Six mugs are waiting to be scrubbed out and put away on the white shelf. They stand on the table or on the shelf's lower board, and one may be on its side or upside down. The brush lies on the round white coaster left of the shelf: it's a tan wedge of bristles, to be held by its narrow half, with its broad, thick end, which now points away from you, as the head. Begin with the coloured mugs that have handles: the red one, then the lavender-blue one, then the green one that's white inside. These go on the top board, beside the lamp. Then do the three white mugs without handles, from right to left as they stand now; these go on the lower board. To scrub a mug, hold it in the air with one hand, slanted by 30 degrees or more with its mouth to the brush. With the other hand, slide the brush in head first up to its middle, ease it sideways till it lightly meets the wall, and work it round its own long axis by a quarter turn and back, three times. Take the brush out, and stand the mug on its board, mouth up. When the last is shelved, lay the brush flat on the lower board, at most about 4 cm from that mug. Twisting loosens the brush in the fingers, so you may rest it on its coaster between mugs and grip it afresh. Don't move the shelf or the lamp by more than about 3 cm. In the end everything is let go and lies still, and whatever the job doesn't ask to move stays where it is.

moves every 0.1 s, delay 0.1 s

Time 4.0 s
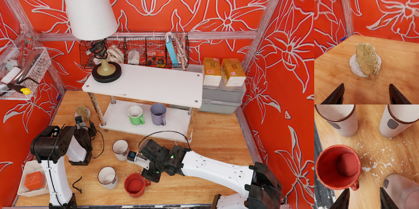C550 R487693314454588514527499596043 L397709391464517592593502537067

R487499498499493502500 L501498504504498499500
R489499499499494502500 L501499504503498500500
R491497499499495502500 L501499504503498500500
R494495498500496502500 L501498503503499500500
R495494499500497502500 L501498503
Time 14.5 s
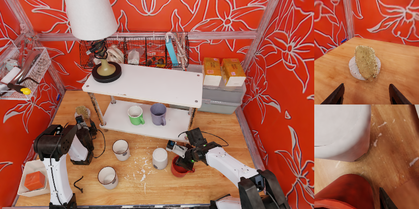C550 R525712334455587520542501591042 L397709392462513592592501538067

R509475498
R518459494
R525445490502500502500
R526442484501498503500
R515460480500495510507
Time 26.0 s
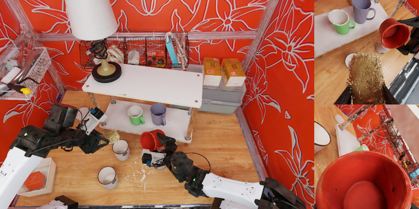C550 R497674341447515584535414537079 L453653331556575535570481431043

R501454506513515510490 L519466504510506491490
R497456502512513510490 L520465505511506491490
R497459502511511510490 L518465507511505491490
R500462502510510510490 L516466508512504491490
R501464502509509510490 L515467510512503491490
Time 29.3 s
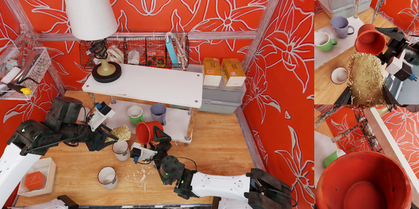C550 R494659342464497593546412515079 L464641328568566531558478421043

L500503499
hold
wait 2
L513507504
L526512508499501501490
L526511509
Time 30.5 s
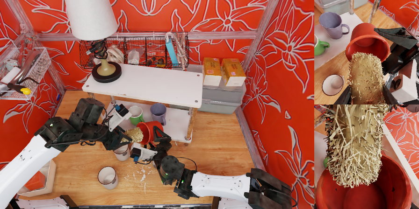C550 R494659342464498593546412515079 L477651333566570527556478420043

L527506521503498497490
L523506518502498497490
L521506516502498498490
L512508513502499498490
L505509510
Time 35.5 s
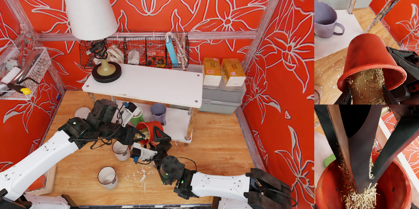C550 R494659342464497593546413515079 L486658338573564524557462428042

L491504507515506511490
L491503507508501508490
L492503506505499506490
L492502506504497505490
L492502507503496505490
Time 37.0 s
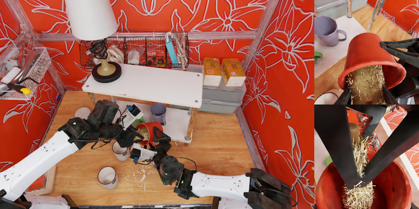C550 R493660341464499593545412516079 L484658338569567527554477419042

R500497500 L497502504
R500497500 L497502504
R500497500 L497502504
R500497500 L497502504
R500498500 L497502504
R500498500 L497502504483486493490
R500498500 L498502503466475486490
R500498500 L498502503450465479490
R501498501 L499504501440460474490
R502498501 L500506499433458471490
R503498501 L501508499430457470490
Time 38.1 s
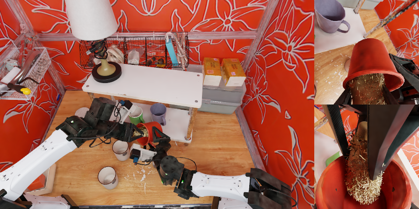C550 R493660341462498592545412517079 L484656339577560522564429472042

R503499501 L501509498428456470490
R503499502 L500508498427456470490
R503499502 L499509497439465476490
R504499502 L499511496450474481490
R503499501 L499512495482496497490
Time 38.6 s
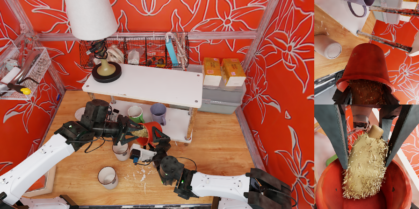C550 R493660341463498593545412516079 L484655340584549523536417543042

L499514495510514510490
L499515494533529521490
L498516495547537528490
L497517496555541531490
R499503500 L496517498560542533490
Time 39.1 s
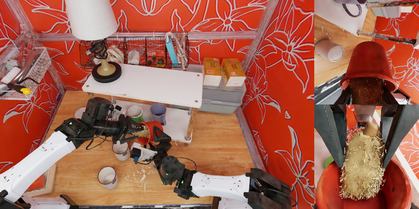C550 R494659341464497593547413515079 L485655339581556520556417502042

R499503500 L495516500562543534490
R499503500 L495515502563543534490
R498503499 L495514503551535529490
R498503499 L496512503539527523490
R498503499 L494503499523516515490
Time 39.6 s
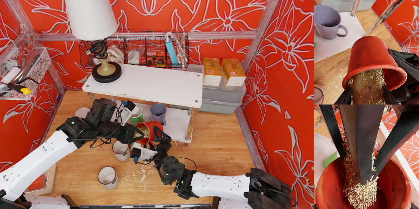C550 R494659341464497593546413515079 L485657338571565527560464428042

R499501500 L492494496513509510490
L485485490507504506490
L480479482503503503490
R500504500 L472475476
R501506500 L468473473
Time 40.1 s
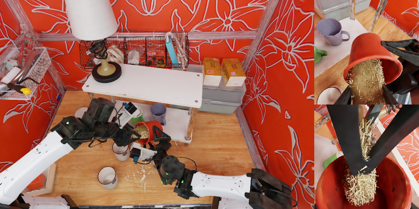C550 R493658341463496593547413515079 L480652336568567531557479421042

R501506500 L474479477
R503491501499500503490 L474484481497502500490
R505477502498499507490 L475485483497504499490
R503466502497497510490 L482479475496510495490
R500475503496497507490 L494477473498513491490
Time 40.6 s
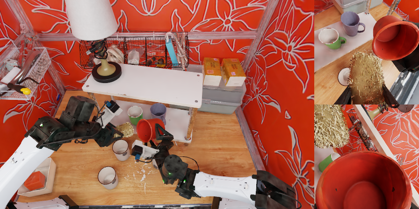C550 R497646341466490594558420512079 L460647336555573540569487429042

R494481504495496505490 L508479472498515489490
R489487505493494503490 L520484473497517488490
R487482506492493503490 L524485477496516488490
R488487504493493502490 L525484479497515487490
R485485506492492504490 L525483481497514486490
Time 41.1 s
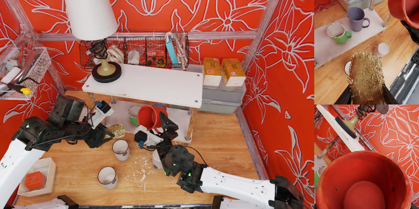C550 R498632343468487594569429514079 L458646333555574539568488428042

R481486509491492504490 L524486482497514487490
R477482513490491505490 L521487484497512488490
R476492511491491502490 L519488486498510490490
R474501518490491501490 L515490489498508491490
R471506525488491500490 L512493491498506493490
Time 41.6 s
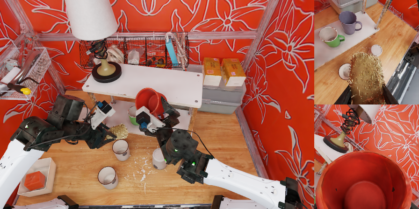C550 R497617346466485593579441519079 L462644331563570534561483423042

R468501532487491502490 L508495493498505495490
R471505524489491501490 L505497495498503496490
R472508525488490502490 L502498496499502498490
R472512531487490503490
R470509540486491504490
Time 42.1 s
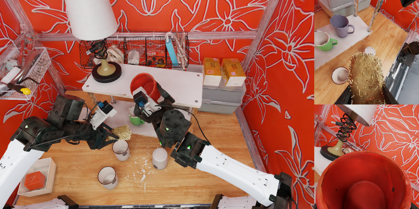C550 R492609357465489593584452526079 L464642329567568529557478420042

R472514531487491502490
R472518531486491502490
R472520534485491503490
R472518543485491505490
R475522534486492502490
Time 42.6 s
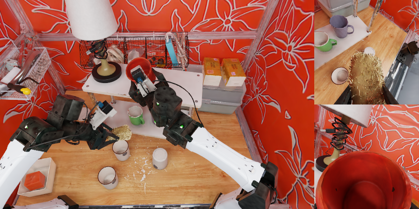C550 R487604373463493593588466532079 L464642329568567530556478420042

R475527534485491503490
R474528537483491504490 L499502501
R474526541483492505490 L499502501
R475534544480492507490
R475542541478491507490
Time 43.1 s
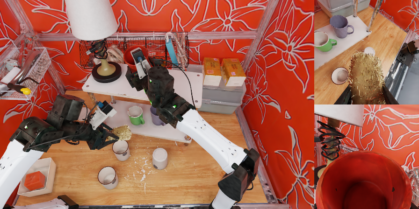C550 R483603385461498592590479538079 L464642329568567530556478420042

R477543532480492505490
R480547525479492504490
R481550518478493504490
R483548516479493504490
R486543513483494502490
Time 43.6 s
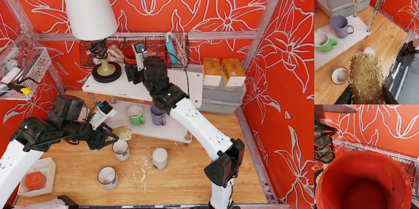C550 R480610394457509590590497543079 L464642329568567530556479420042

R487543509486495499490
R488541506489495498490
R488540506491496497490
R489543506492496496490
R489541505493496497490
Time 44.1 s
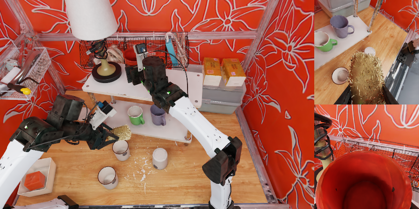C550 R479615395456514589590500544079 L464642329567568530557479420042

R490536504494496498490
R492529502495496499490
R493521501496496499490
R493516500497496499490
R494513500497496499490
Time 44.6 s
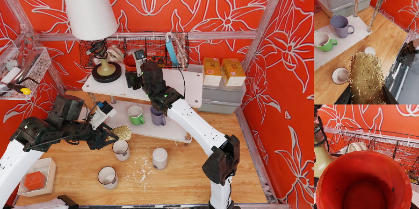C550 R478621397457517589590500544079 L464642329567568530557479420042

R494514500497496499490
R494515499496496499490
R494515499496496499490
R495514499496496499490
R497511500497497499490
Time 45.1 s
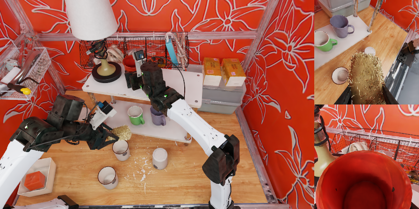C550 R477623396454518587588501547079 L464642329567568530557479420042

R499508501
R500506501
R501505501
R500504501
R500504501
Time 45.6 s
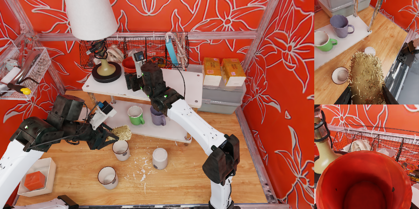C550 R477624396453519586588501548079 L464642329567568530557479420042

R500503501
R500503501
R500502501
R500503501
R500503500
R500502500
R500502500
R500502500
R500502500
R500502500
R500502500500500499517
R500502500500500499517
R500502500500500499512
R500502500
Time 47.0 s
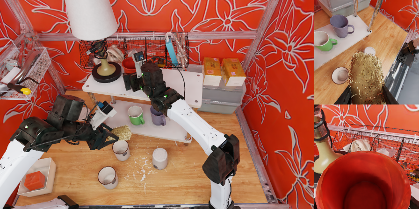C550 R477624396453519586588501548094 L464642329567568530557479420042

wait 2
R507499487
R513496474
R517491468
R520478462503501502500
R520473459504502503500
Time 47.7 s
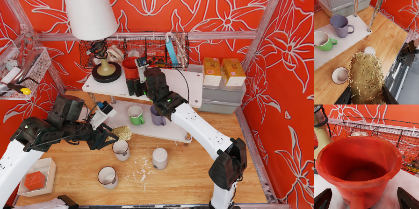C550 R483625388454521586588500547094 L464642329567568530557479420042

R519480456503502501500
R517489456504505498500
R517498457505509495500
R517504458506512493500
R513502473505511495500
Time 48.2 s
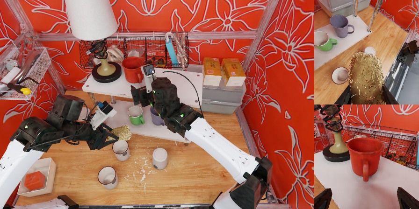C550 R488623369459520589590495543094 L464642329567568530557479420042

R515503476506512496500
R516506474506512496500
R517513465506512495500
R514505473506510497500
R516507479506511499500
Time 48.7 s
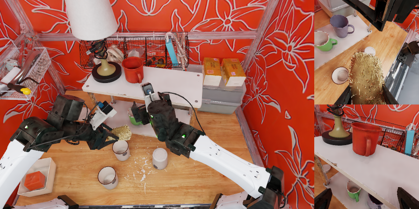C550 R492629358469519593593486534094 L464642329567568530557479420042

R517514483505511500500
R517526479504511499500
R512518484504508500500
R512518491504508503500
R513520496503508505500
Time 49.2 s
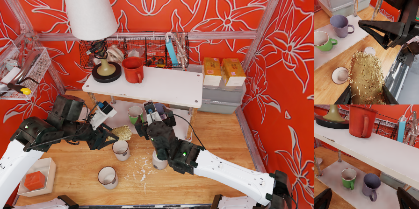C550 R496640352477518596595481526094 L464642329567568530557479420042

R513530496502508505500
R508521496502506506500
R506521500502505507500
R505522503502505509500
R506532505501506508500
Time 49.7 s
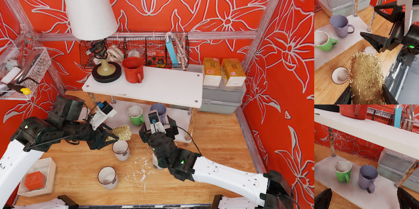C550 R500653351483519597596481520094 L464642329567568530557479420042

R504525505501505507500
R504527509500505507500
R504529512500506508500
R505537514500506508500
R502530511500504506500
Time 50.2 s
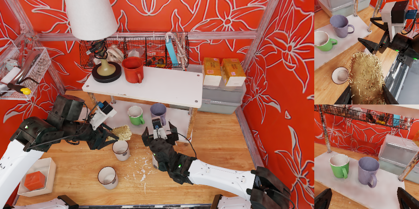C550 R502667354488520597598485516094 L464642329567568530557479420042

R502528513500504508500
R500525516501504510500
R500532519501504510500
R499529515500502507500
R498520515501501508500
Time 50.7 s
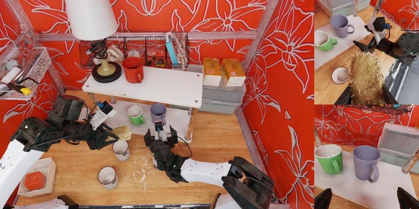C550 R504682360493522597599489510094 L464642329567568530557479420042

R497510516503501510500
R497510517503501509500
R497511515502501507500
R496508512501500507500
R496505510502500506500
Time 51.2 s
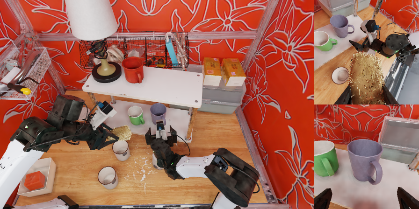C550 R504687365494521598600494508094 L464642329567568530557479420042

R496504509502500506500
R496505509502500505500
R496504509501501505500
R497504509501501505500
R496502507501500505500
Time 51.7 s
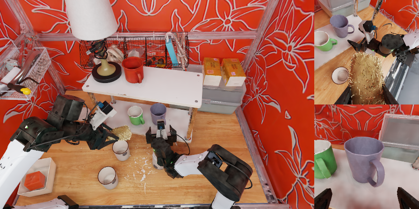C550 R504690368494520598600497507094 L464642329567568530557479420042

R495499506502500504500
R495497505502500504500
R495497504501500503500
R495497504501500503500
R496498504
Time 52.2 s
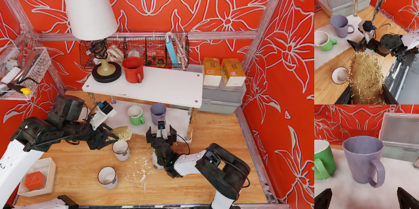C550 R504689369493520598600498507094 L464642329567568530557479420042

R497499503
R498500501
hold
hold
hold
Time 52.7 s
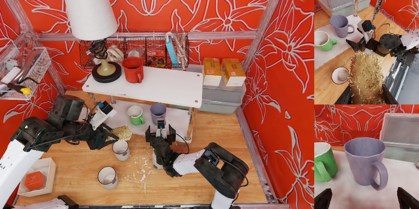C550 R503689369493519598600501507094 L464642329567568530557479420042

hold
hold
R499504515
R499506527
R499506527
R498504524
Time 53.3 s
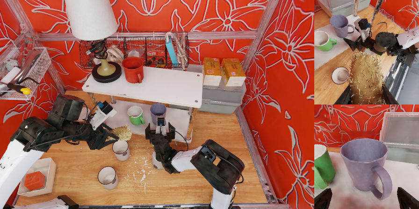C550 R504691377495519598600502505094 L464642329567568530557479420042

R496502519
R495502520
R497503515
R498503512500498497500
R498502510500498497500
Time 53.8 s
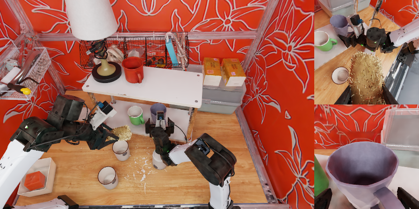C550 R503692383494519598600503506094 L464642329567568530557479420042

R499501510
R499502510
R499503509
R499503509
R499502507
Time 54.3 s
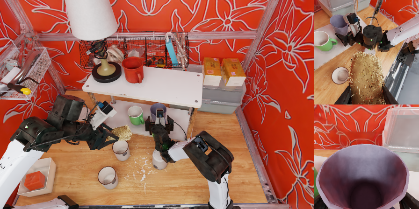C550 R502693387493519598600502506094 L464642329567568530557479420042

R499501504
R500501502
R500502501
R500502501
hold
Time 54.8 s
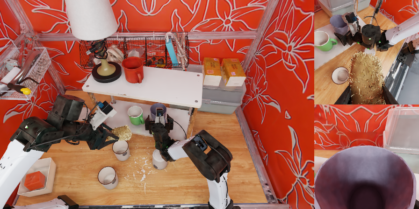C550 R502693388493519598600501507094 L464642329567568530557479420042

hold
hold
hold
hold
R500500500500500501493
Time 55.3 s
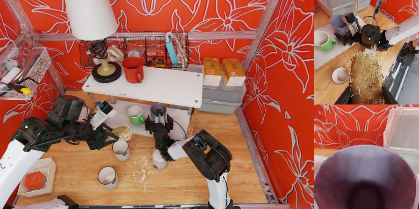C550 R502693388493519598600500507094 L464642329567568530557479420042

R500500500500500501493
R501500500500500501486
R501500500500500500486
R500500500500500500486
R500500499500500500486
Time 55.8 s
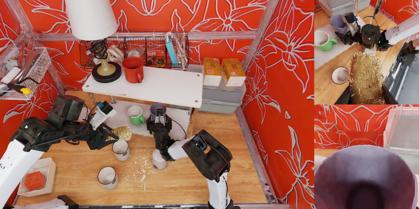C550 R502693388493519598600500507079 L464642329567568530557479420042

R500500499500500500493
R500500499500500500493
R500484499501499498493
R501468498502498495490
R501459492505495489490
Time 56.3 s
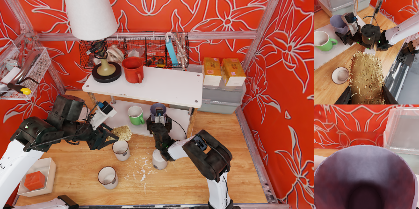C550 R502693388493520598600498508078 L464642329567568530557479420042

R501451487508492484490
R501452479511490481490
R502463471510489478490
R500471465510489476490
R497471462511488476490
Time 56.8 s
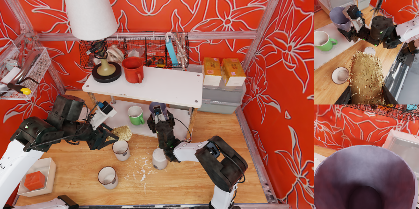C550 R504681382487515598595475516078 L464642329567568530557479420042

R494468458513488477490
R495467457514489478490
R495467456515490478490
R496469457515491478490
R497471457515492478490
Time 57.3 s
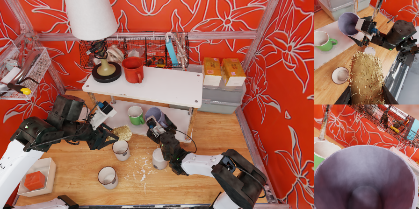C550 R501674366474509596579445527078 L464642329567568530557479420042

R498472457516494479490
R501478470512497485490
R500480474511498486490
R501481477510499487490
R500482474510499487490
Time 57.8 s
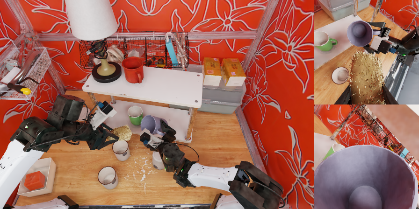C550 R498667353467502594561424523078 L464642329567568530557479420042

R501486480508499491490
R502489484506500492490
R502491487505501492490
R500489485505500493490
R501489486505500494490
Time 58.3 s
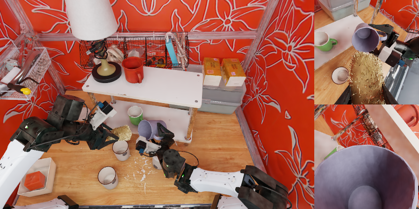C550 R496664347464500593551417520078 L464642329567568530557479420042

R502489488505501495490
R502490489504501496490
R501490489504501496490
R501489490504500497490
R503489492503501499490
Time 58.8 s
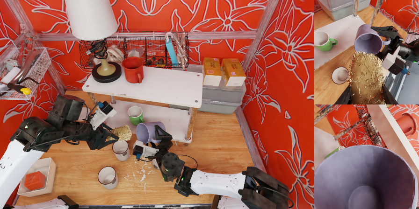C550 R495663345464500593545412517078 L464642329567568530557479420042

R504489494
R504490495
R504490496
R504490496
R503490496
